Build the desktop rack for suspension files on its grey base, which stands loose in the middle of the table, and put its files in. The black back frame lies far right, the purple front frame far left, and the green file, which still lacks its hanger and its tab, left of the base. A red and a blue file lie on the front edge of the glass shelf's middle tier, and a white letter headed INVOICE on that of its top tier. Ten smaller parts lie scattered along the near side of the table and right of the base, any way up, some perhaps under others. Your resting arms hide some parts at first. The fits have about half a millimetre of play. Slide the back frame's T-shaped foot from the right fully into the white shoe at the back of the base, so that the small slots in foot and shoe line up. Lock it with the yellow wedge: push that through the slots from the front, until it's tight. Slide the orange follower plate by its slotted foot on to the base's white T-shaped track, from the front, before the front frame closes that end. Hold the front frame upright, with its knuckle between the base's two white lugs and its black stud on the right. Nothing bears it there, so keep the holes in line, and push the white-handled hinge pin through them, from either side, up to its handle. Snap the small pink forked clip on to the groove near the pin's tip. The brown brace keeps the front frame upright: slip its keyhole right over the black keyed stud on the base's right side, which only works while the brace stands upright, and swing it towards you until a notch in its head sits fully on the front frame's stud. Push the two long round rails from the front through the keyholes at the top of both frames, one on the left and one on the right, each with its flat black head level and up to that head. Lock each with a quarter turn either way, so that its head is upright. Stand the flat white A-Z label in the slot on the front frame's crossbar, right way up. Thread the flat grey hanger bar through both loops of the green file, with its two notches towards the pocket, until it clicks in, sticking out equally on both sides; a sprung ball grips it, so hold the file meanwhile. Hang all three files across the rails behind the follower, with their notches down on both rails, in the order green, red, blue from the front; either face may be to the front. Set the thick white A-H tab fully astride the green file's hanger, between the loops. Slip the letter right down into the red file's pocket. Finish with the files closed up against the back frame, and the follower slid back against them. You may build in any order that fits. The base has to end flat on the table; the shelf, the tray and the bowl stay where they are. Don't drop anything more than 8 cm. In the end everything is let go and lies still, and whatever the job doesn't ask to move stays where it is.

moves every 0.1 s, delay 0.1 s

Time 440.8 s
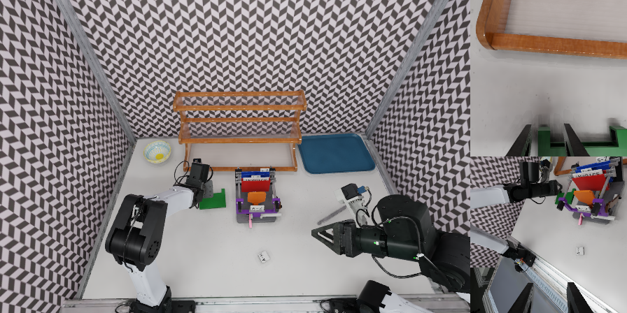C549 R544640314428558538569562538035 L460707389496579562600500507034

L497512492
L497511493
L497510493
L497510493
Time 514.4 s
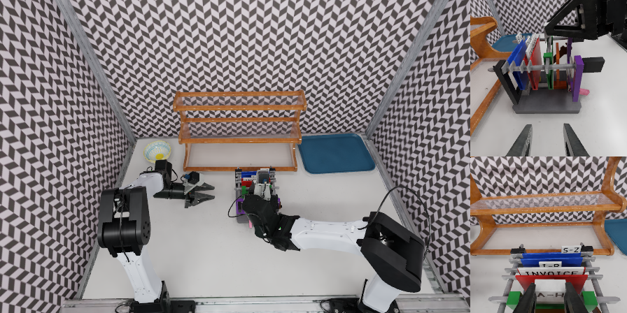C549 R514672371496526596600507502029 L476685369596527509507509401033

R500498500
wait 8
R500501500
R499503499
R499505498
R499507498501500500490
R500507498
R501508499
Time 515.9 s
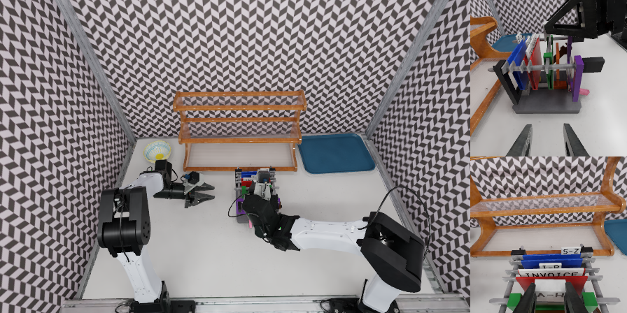C549 R514671371496525597600508502029 L476685369596527509507509401033

R502510498
R501511498
R501512498
R502512498
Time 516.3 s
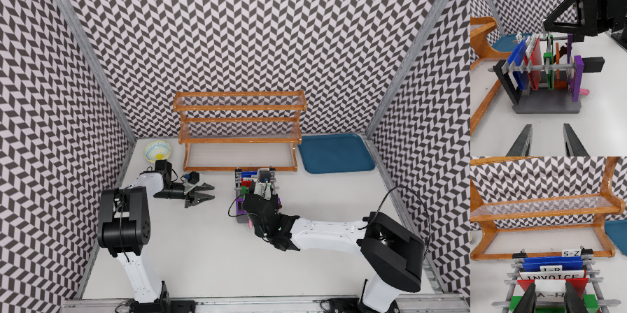C549 R514671371496524597600509501029 L476685369596527509507509401033

R501511498
R500508499
R499504500
hold
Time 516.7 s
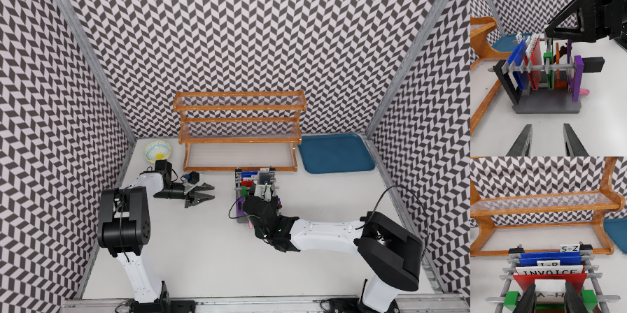C549 R514673371497525597600508501029 L476685369596527509507509401033

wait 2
R500502499
R500503499
R500504499
R499503500
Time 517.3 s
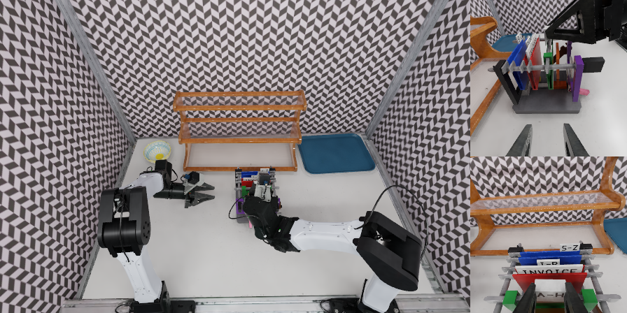C549 R514674371497525597600507501029 L476685369596527509507509401033

R499502500
hold
hold
hold
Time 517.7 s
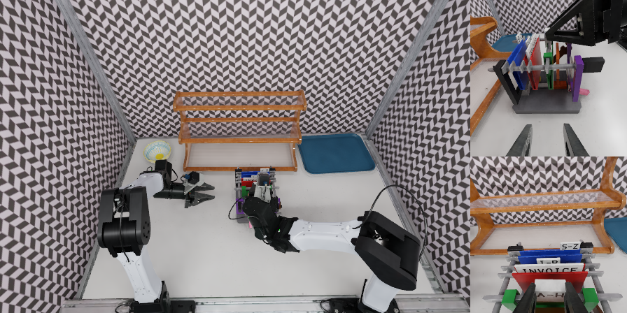C549 R514675371497525597600507501029 L476685369596527509507509401033

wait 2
R499501499
R499502499
R500503500
R500503500
R500504500
R501505501
R501504500
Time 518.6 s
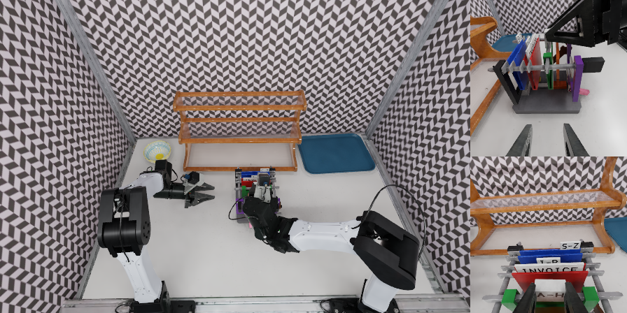C549 R514675371497525597600507501029 L476685369596527509507509401033

R500502501
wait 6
R499500500
R499502500
R500504500
R500504500
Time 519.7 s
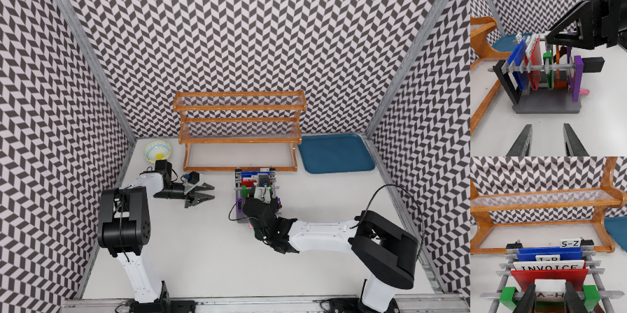C549 R514676371497525597600507501029 L476685369596527509507509401033

R500504500
R500503500500499499522
R500502500500499499522
R500502499500499499520
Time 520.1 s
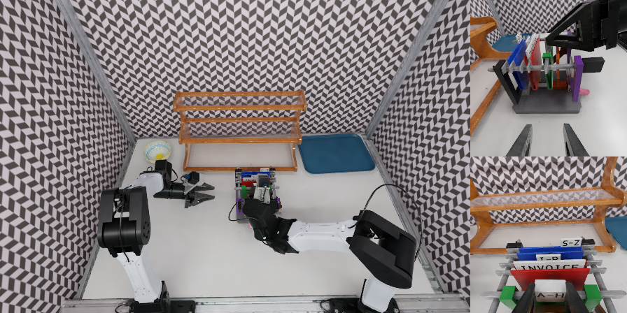C549 R514677371497524597600507501040 L476685369596527509507509401033

R500502499
R500503499
hold
R499500495
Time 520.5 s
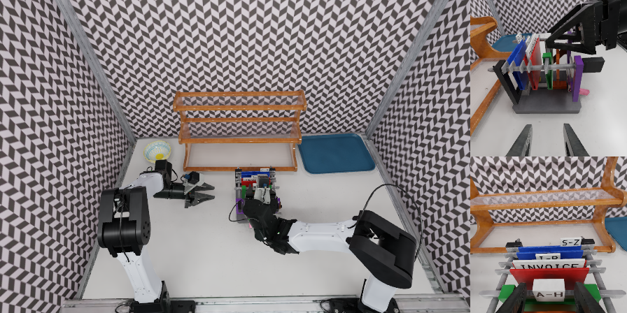C549 R514677371497524597600507502050 L476685369596527509507509401033

R498498490
R499497485
R499494479
R502491477
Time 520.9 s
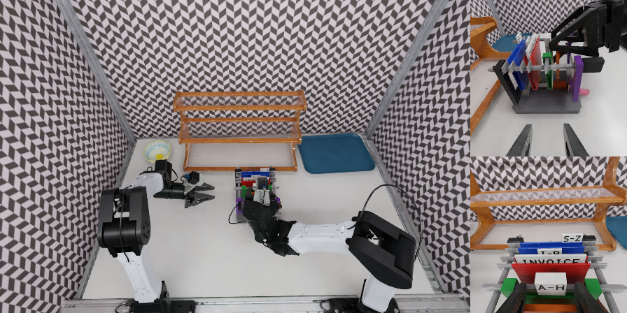C549 R513678369495525597600505503050 L476685369596527509507509401033

R505486477501502502500
R506484482499502502460
R507483486497501501460
R507484488494500500470
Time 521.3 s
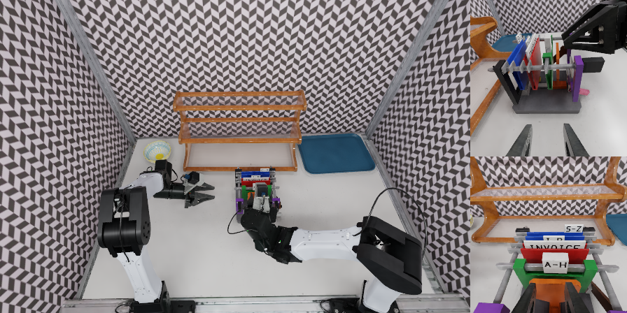C549 R513678363494527596600504505021 L476685369596527509507509401033

R506483488492499500489
R501481487490498500500
R499480486488497500500
R500481486485497500500
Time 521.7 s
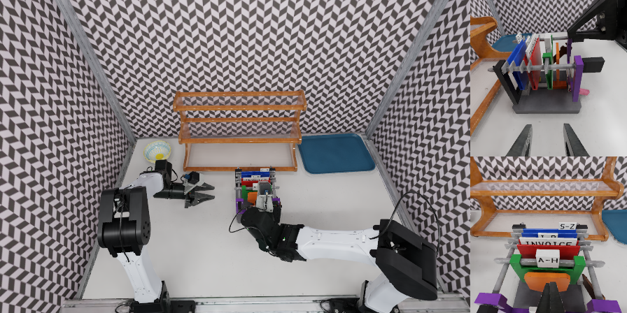C549 R515675361494534594600502505000 L476685369596527509507509401033

R502483485483497499500
R504485485482498498500
R505486485481499498500
R506488485479500497500
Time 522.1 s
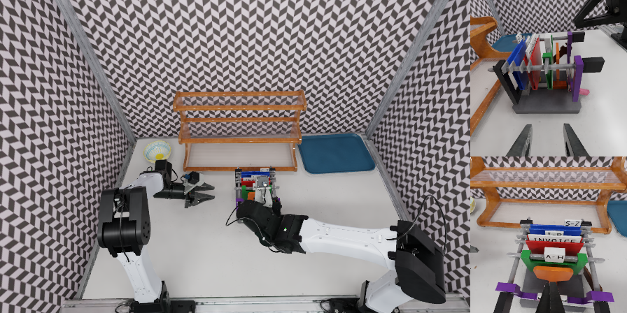C549 R513671358492548587600502508000 L476685369596527509507509401033

R507489486478501497500
R507495487475502497500
R508505489473503495500
R502517498473503497500
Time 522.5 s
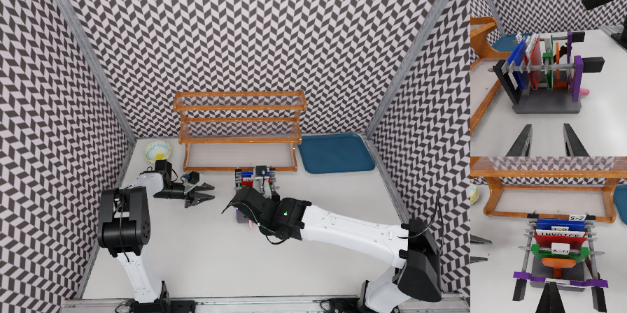C549 R511665356490563577600505508000 L476685369596527509507509401033

R496523506475504501500
R498531510481504501500
R500531509486503501500
R502527506491501501500
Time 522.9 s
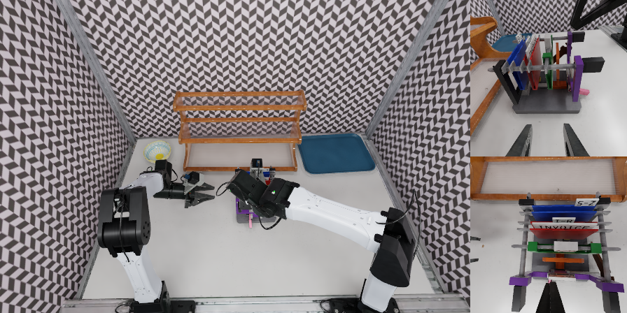C549 R510673360494578562600505503000 L476685369596527509507509401033

R501517505494501501500
R503515503496501499500
R505514501497501498500
R507513499497501497500
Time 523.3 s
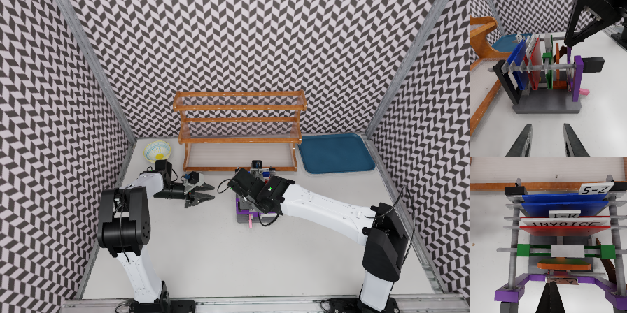C549 R510679362494582556600506502000 L476685369596527509507509401033

R508512499497500496500
R507510500497500496500
R508510500497500496500
R508510499497500496500
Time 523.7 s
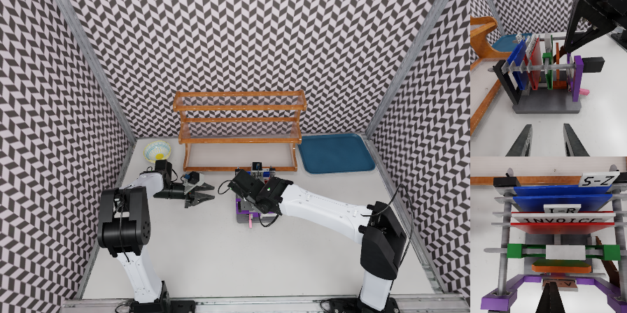C549 R511682362496584555600504502000 L476685369596527509507509401033

R509511499497501496500
R507508499498501497500
R506506499499500497500
R505503499
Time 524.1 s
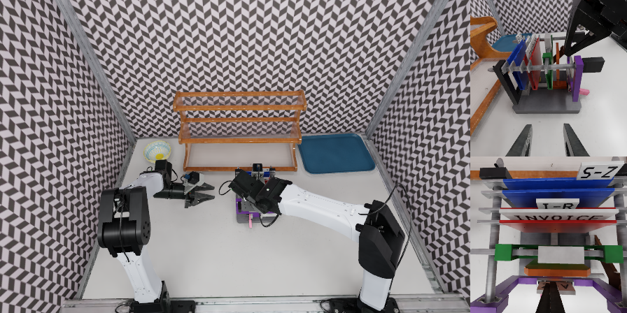C549 R512685362497585553600502502000 L476685369596527509507509401033

R504502499
R504501499
R504500499
R505501499
R504501499
R504501499
R503500499
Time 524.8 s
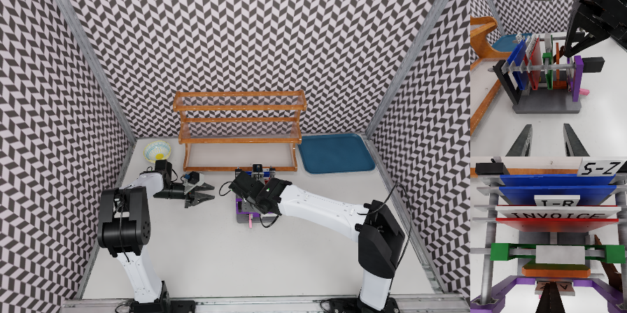C549 R513685362498585553600502502000 L476685369596527509507509401033

R503499500
R502499500
R501499501
hold
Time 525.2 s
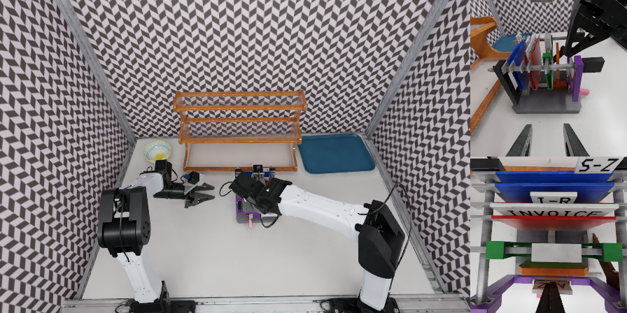C549 R513686361499585552600500502000 L476685369596527509507509401033

hold
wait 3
R500499502
R500500504
R500499505
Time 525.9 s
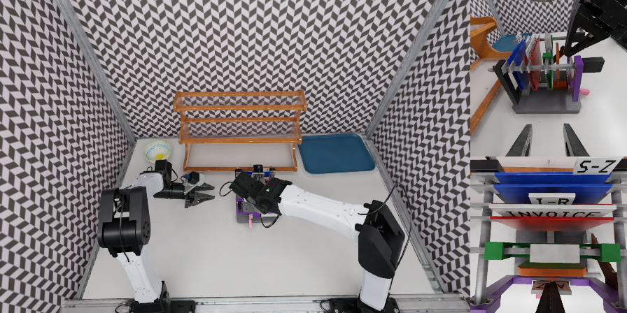C549 R514686362499585553600500502000 L476685369596527509507509401033

R499499506
R498499507
R496498508
R495497508
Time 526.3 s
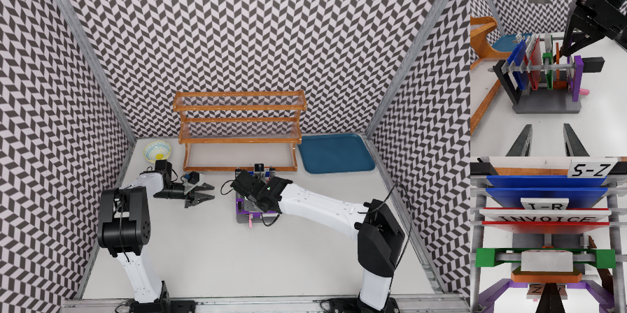C549 R515686363500585552600499501000 L476685369596527509507509401033

R495496508
R495496510
R495497513
R495497515
